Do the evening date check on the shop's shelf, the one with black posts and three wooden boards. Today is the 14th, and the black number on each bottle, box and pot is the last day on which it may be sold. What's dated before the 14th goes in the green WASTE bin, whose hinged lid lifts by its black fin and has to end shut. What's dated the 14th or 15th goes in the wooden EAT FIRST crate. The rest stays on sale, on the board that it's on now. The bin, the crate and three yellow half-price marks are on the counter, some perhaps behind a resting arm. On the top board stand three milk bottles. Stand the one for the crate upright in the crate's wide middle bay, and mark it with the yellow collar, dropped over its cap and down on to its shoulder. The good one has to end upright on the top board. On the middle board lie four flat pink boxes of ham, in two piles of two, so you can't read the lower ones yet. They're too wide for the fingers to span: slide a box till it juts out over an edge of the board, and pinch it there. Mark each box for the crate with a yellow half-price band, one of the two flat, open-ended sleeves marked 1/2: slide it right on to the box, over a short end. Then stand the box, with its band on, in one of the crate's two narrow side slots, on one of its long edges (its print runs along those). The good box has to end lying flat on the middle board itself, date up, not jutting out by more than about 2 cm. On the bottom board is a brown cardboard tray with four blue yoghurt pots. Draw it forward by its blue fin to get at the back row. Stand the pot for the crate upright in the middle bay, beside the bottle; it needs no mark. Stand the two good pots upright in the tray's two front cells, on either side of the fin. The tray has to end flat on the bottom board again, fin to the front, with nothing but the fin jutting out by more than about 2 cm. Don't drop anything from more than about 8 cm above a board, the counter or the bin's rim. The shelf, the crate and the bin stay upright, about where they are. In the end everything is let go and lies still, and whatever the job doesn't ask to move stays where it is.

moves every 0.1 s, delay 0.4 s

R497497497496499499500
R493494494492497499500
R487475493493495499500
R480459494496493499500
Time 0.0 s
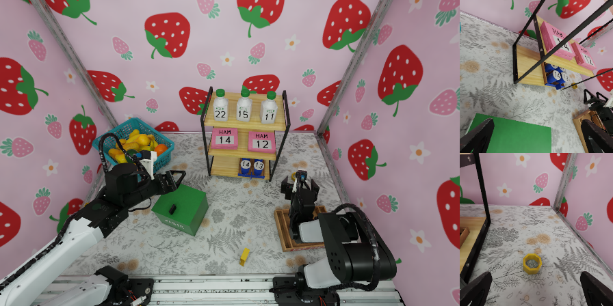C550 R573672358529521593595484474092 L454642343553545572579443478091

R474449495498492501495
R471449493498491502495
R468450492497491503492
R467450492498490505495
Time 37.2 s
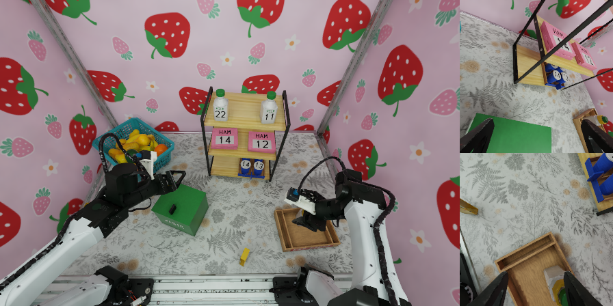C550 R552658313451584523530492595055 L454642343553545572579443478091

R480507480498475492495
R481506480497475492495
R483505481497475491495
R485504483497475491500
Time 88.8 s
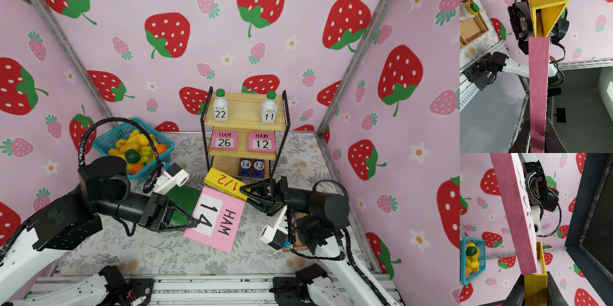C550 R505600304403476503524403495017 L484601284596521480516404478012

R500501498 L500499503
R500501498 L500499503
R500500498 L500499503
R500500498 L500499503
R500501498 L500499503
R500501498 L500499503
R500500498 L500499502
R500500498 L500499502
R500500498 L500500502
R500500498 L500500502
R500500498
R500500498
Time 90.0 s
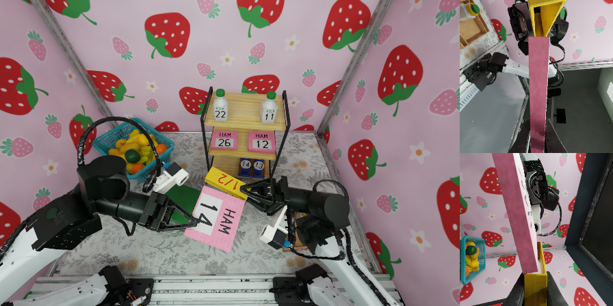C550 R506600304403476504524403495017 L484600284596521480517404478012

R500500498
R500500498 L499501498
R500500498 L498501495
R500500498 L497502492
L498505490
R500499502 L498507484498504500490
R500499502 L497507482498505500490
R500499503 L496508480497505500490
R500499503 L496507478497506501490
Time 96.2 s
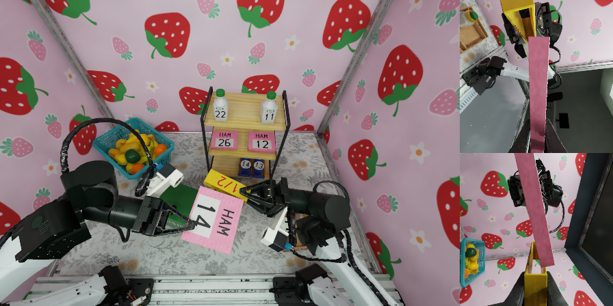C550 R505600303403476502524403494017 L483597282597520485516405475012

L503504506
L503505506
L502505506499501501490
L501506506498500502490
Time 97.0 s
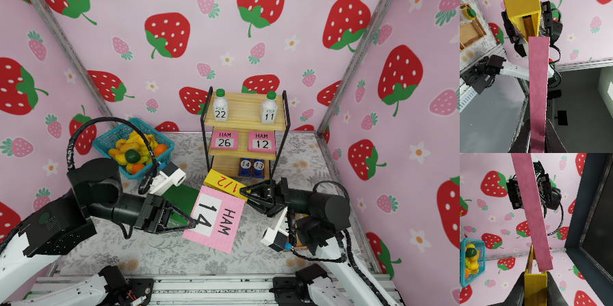C550 R505600303403476502524403494017 L484598283596519482515404476012

L501505505
L501505505
L501505504
L501504504
L500503503
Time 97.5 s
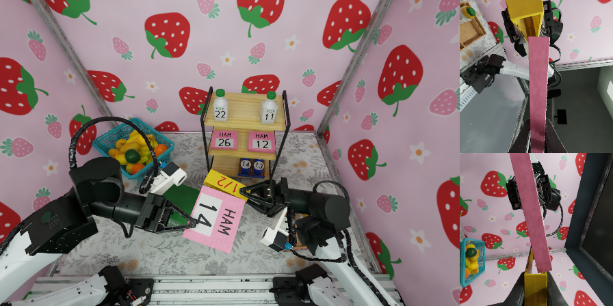C550 R505600303403476502524403494017 L484598283596519482514404476012

L500503503
L500503503
L500503502
L500502502
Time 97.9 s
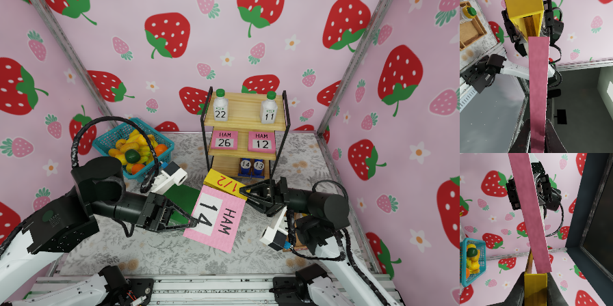C550 R505600303403476502524403495017 L484599284596519481515404476012

L500502501
L500502501
hold
hold
hold
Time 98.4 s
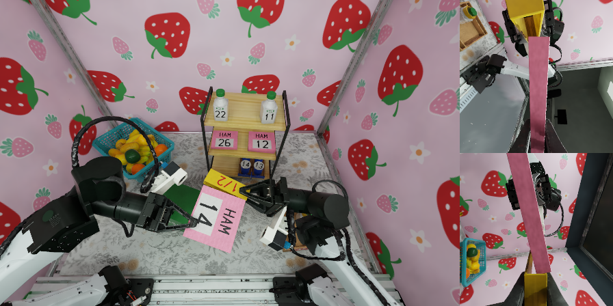C550 R505600303403476502524403495017 L484599284596520482515404476012

hold
hold
L499500497
L498501494500499500490
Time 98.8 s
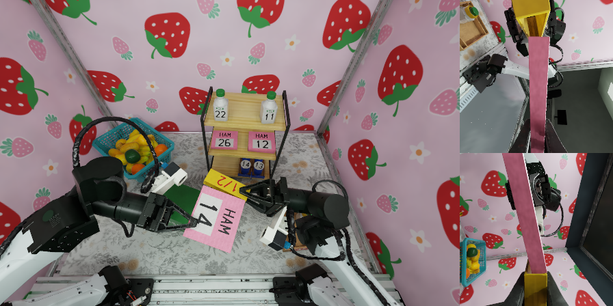C550 R505600303403476502524403495017 L484599284596520482516404477012

L497502491
L496502489
L496502487
L496502485
L496503483499503499490
L496503482498504499490
L497502484498505499490
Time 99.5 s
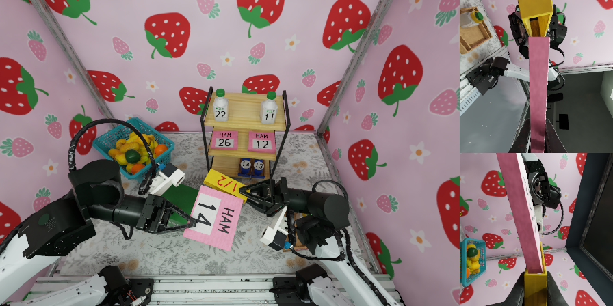C550 R505600303403476502524403495017 L483600284597521486518404476012

L498500487498505499490
L498498488499505498490
L498498487499505498490
L498498487500506498490
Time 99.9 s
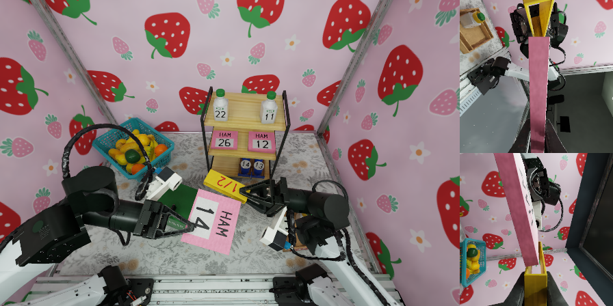C550 R505600303403476501523403495017 L483601282597522488519405477012

L498497487500506498490
L498496488500506497490
L498496490500505498490
L499497493500504498490
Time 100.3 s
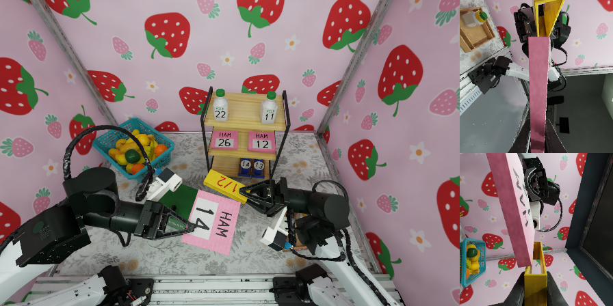C550 R505600303403476501523403495017 L483602282597523488520404478012

L500496496500502498490
L501497498
L501498500
L501498501
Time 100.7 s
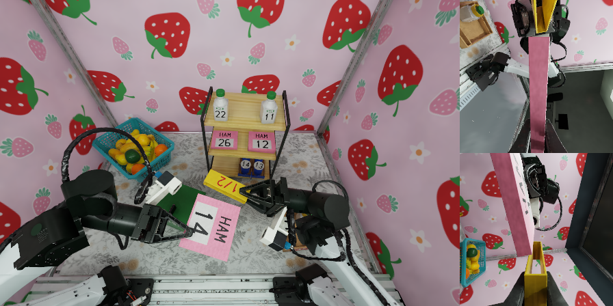C550 R505600303403476501523403495017 L482601279596521485518404478012

hold
hold
hold
hold
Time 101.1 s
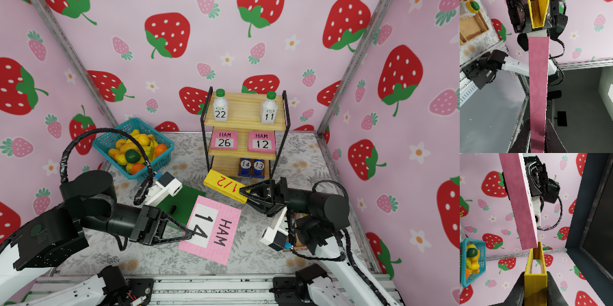C550 R505600303403476501523403495017 L482601279596520483516404478012

hold
L500498504501500500490
L501496507502499498490
L501496507
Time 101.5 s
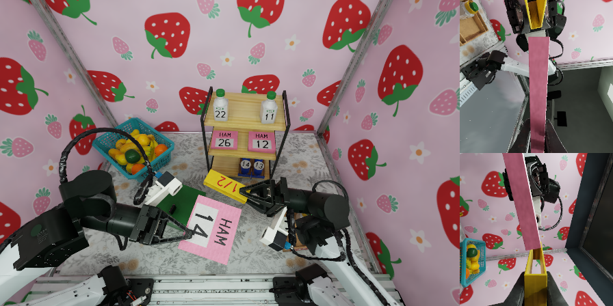C550 R505600303403476502524403495017 L482600279597520483516404477012

L501496505
L500497503
L500498503
L500499503
L500499503
L500499502
hold
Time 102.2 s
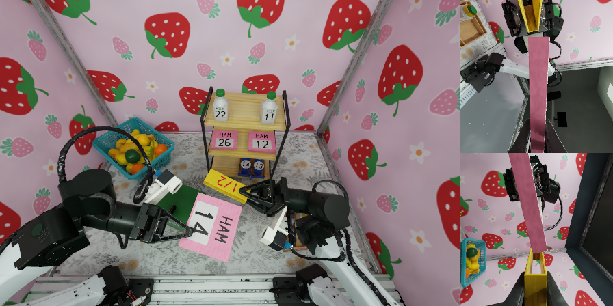C550 R505600303403476502524403495017 L482600279597519484514404476012

hold
hold
hold
hold
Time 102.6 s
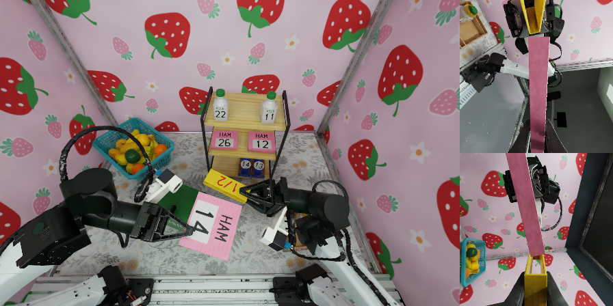C550 R505600303403476502524403495017 L482600280597519484515404477012

hold
hold
hold
hold
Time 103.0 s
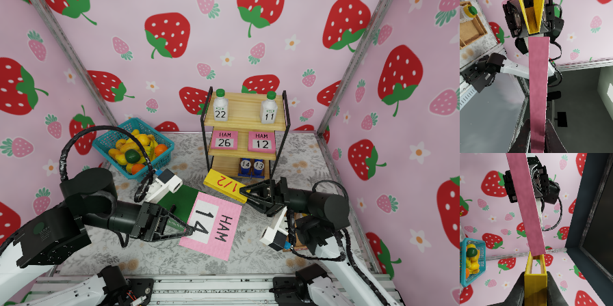C550 R505600303403476502524403495017 L482600280597519484515404476012

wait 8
L500500501499503501490
L500500502499505501490
L501501506499504501490
L501504505498503502490
L501505503498502503490
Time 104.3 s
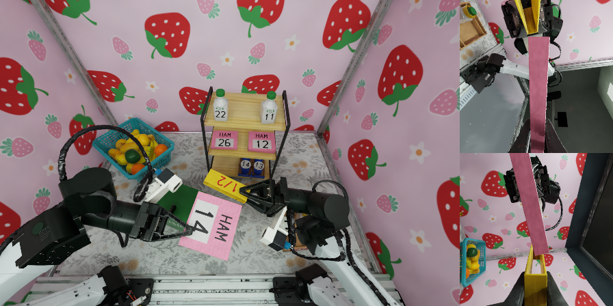C550 R505600303403476502524403495017 L482599280597518484514404476012

L499503499498502502490
L499503497
L498504497
L499505497
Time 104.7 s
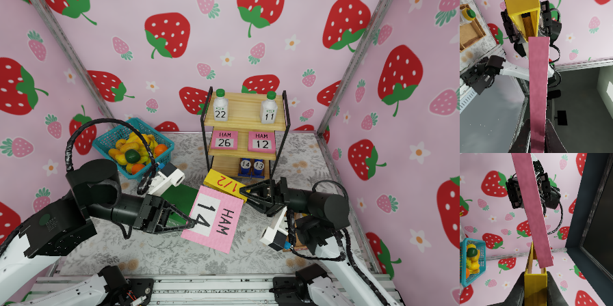C550 R505600303403476502524403495017 L483599284597518482514404476012

L499505499
L500504501
L501503503
L502503504
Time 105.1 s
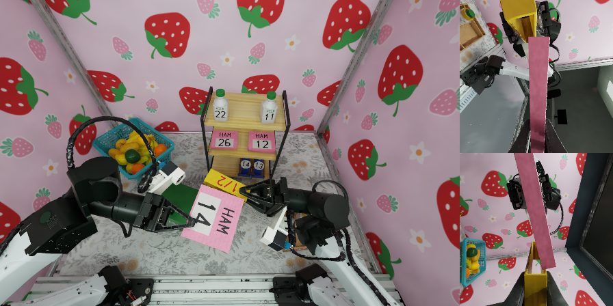C550 R505600303403476502524403495017 L483598284597518482513404475012

L503502505
L502502506
L502504506
L501505506499498501490
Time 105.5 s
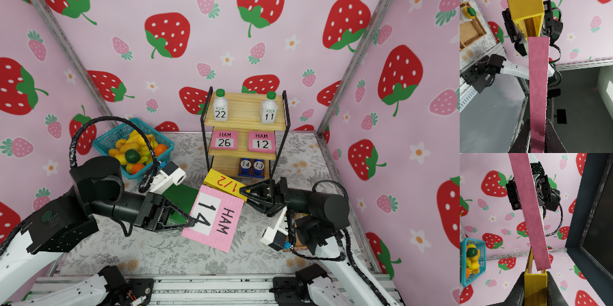C550 R505600303403476502524403495017 L483599284596519481514404476012

L501505505
L501505505
L501505505
L501505505
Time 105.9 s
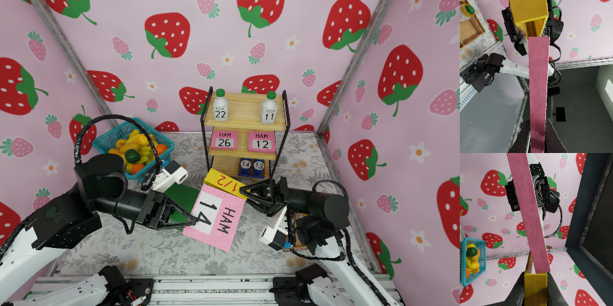C550 R505600303403476502524403495017 L484599285596519479514404477012

L501505505
L501505505
L501505505
L501505505
L501504504
L501504504
L501502503
L501502503
L500502502
L500502502
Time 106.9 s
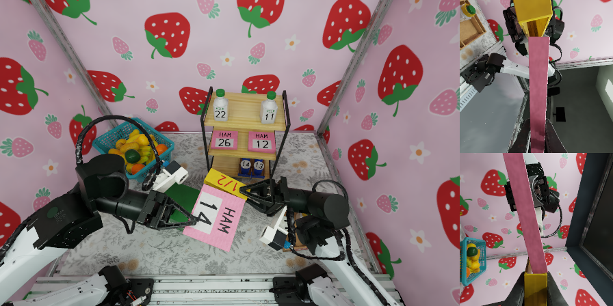C550 R505600304403476503524403495017 L484599285596519479514404477012

L500502502
hold
hold
hold
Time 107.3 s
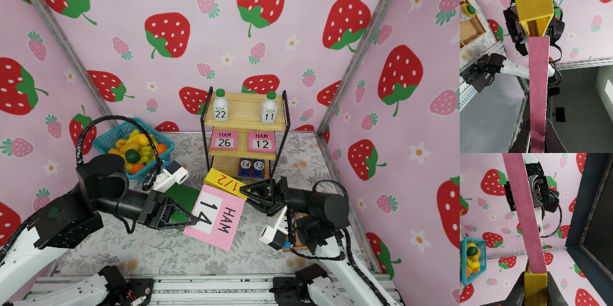C550 R505600304403476503524403495017 L484600285596519480514404478012

hold
L503501502499498502490
L505501503498497502490
L507501502497497503490
L508500501495498504490
R499499498 L508499501494498504490
R499499498 L506496500493499504490
L506496501493499504490
R499499498 L507496501493500504490
R500499498 L507497502493500504490
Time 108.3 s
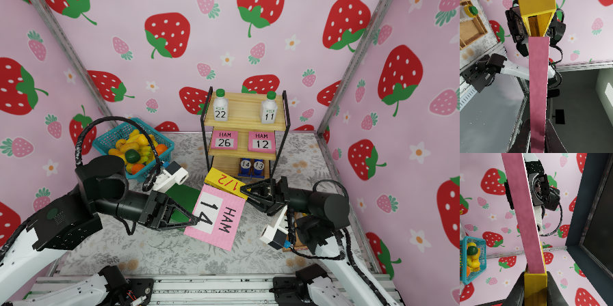C550 R506600304403476503524403495017 L484599285596520481516403480012

R500499498 L507496502493501504490
R499499498 L506496503493503504490
R499499497 L505496503493504504490
R498499496 L504497504494507503490
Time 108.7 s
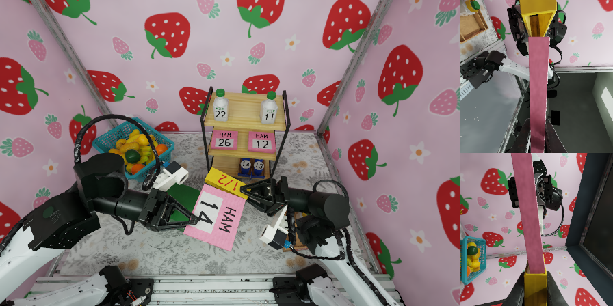C550 R506600304403476503524403495017 L484598285596521481519403486012

R498499496 L504498505495508502490
R498499496 L503499506497509502490
R498499496 L502500507498509501490
R498499496 L503501506500507501490
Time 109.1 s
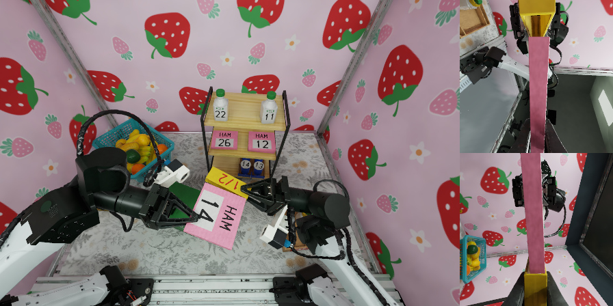C550 R506600304403476504524403495017 L485596285595523478522403492012

R498499496 L503502507501506500490
R498499496 L503501508501505500490
R498499496 L503501510501505500490
R498499496 L504501511502504500490
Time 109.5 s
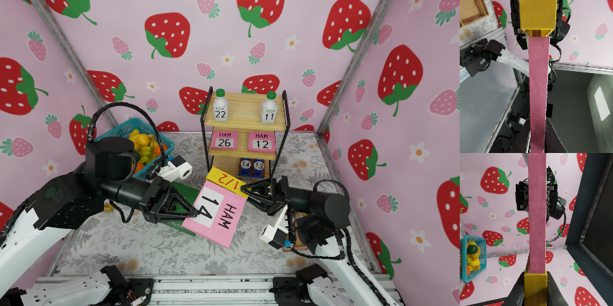C550 R506600304403476504524403495017 L484595287593523472523403495012

R498499496 L505500513503502499490
R498500496 L505501515
R498499494502497500490 L505500516503498500490
R498499493502497500490 L506500518504498500490
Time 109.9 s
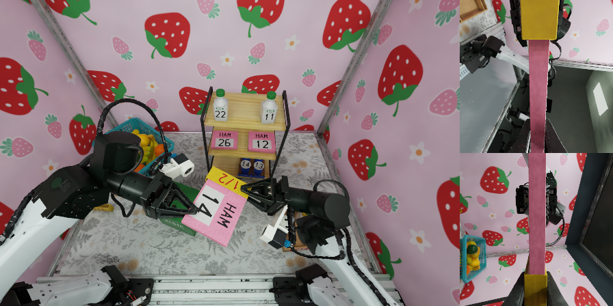C550 R506600305403476505524403495017 L484595288591523466523403496012

R499498493503497500490 L507500519504498500490
R499498492503497500490 L508500521505497500490
R498498491503496499490 L509501522505497500490
R498498489504496499490 L509501523506497499490
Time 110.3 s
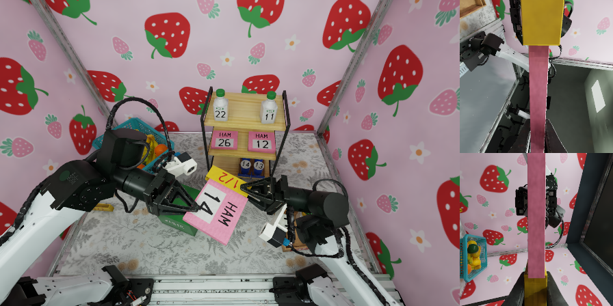C550 R506601306403476506524403496017 L484595290591522465523403498012

R497498488504495499490 L509502523506497499490
R497498488504495499490 L510501525507497499490
R497498487505495499490 L510501526507496499490
R497498486505494499490 L510500526508496499490
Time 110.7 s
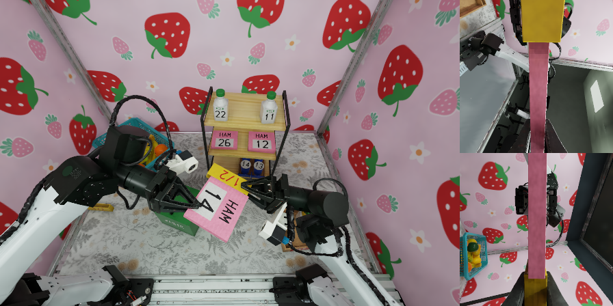C550 R506600307403475508524403497017 L485595291591522464523403499012

R497499485505494498490 L509501525508496499490
R496499484505493498490 L509501524508496499490
R496499483506493498490 L500500500500500500490
R496499483506493498490
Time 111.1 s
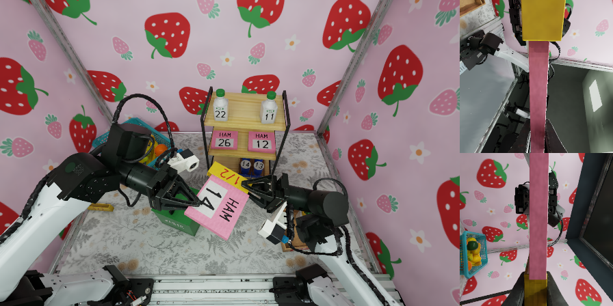C550 R507600308404475509525403498017 L485595292590522463523403500012

R496499483506493498490 L501502502
R496498483506493498490 L502502503
R496498483506493498490 L502502503
R497498484506494498490 L502502504
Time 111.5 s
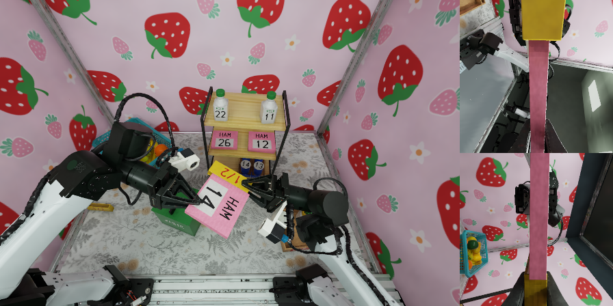C550 R507600308404475510525403498017 L485595292590521463524403501012

R497498485506494498490 L503502504
R498498485506494499490 L503502505
R498498485505494499490 L503502505
R498498486505494499490 L501501501
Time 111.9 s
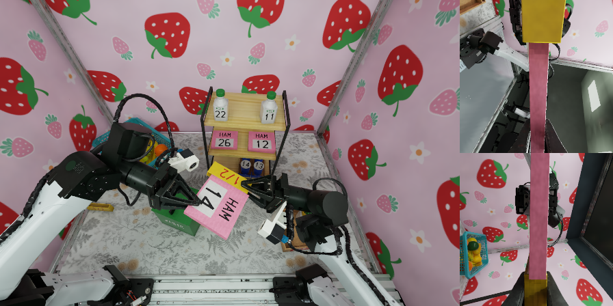C550 R506600308404475509525403498017 L485595292590522463524403502012

R498498486505494499490 L499501497
R498498486505494499490 L498501495
R498498488505496499490 L497500494
R499497493503498500490 L498500496
R500498497 L498500496
R501497499 L498499496
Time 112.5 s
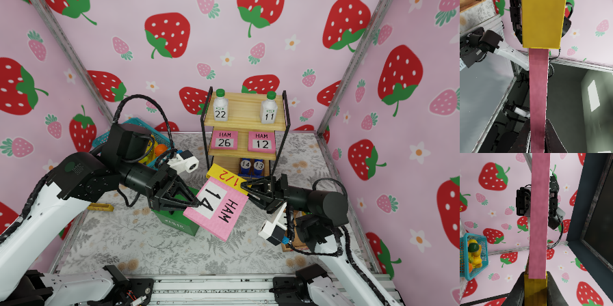C550 R506601306403476506524403497017 L484595291590521462524403502012

R501498501 L498499495
R501498502 L500499496
R501499504 L500500496
R501499504 L499499496
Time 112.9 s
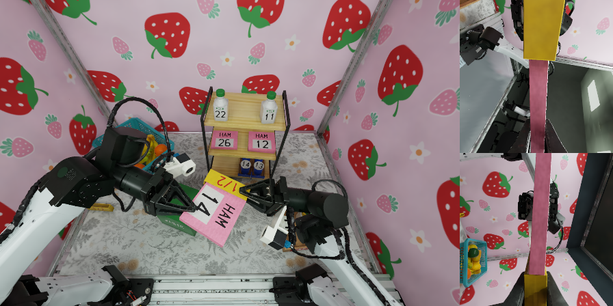C550 R505601303403477500523403495017 L483595289590522463524403502012

R501499504 L499499495
R501499503 L499499495497502500490
R501499503 L499499495497502500490
R501499503 L498499494497502500490
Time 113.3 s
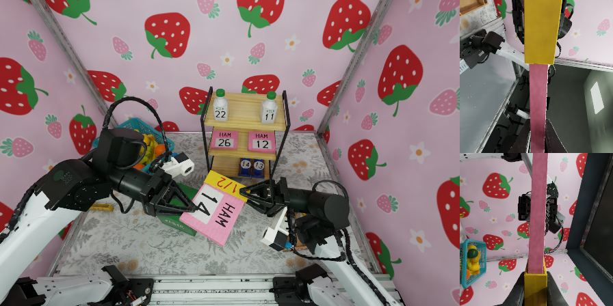C550 R505600303403477500523403495017 L483595289591523466524403499012

R501499503 L498499495498502500490
R501499503 L498499495498502500490
R501499503 L498499495498502500490
R501499503 L498499495498502500490
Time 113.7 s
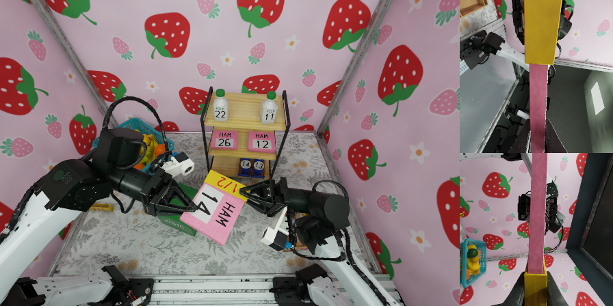C550 R505600303403477501523403495017 L483595289591523466524403499012

R500499503 L498499495498502500490
R500499502 L498499495498502500490
R500499502 L499499495
R501499503 L499499496
R500499503 L499499496
R500499503 L499499497
R500499503 L499499497
R500499503 L499499498
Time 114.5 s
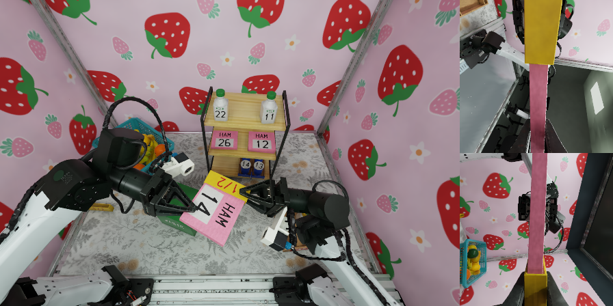C550 R505600303403477500523403495017 L483595289591523465524403500012

R500499503 L500499498
R500499503
R501499503
R500499503
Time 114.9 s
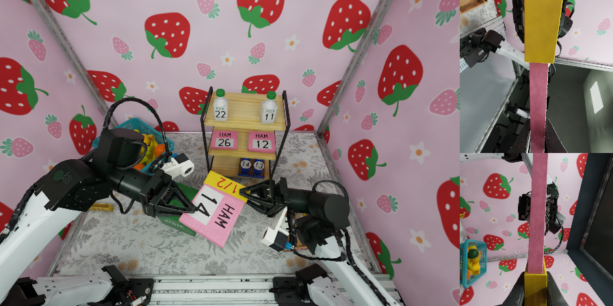C550 R505601302403477500523403495017 L483595288591523464524403500012

R500499503
R500499503
R501499503 L501497500500500501490
R500499503 L501495500499500502490
L502493501500499503490
L505494503
R499504496500497497490 L505496504
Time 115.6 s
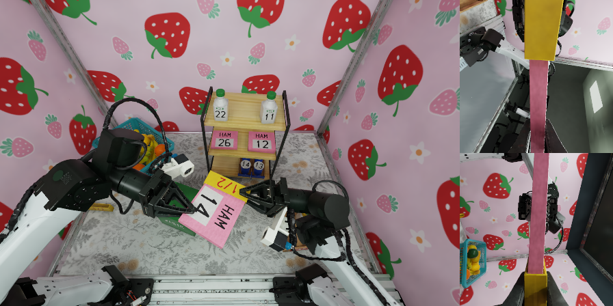C550 R505600303403477500523403495017 L483595288591523464524403500012

R498507495499496496490 L505496505505499499490
R498508495499495496490 L505497506506499498490
R498508495498495496490 L505496507507499498490
R498508496498496497490 L506496507507499497490
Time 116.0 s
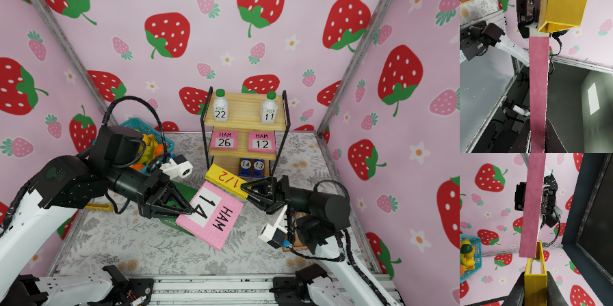C550 R506598305404473505526404493017 L482593287589524463529404506012

R498506498498497498490 L506496507508499497490
R499505500498498499490 L505496507507500497490
R499504500 L504496507507499497490
R500503499 L504497506506499497490
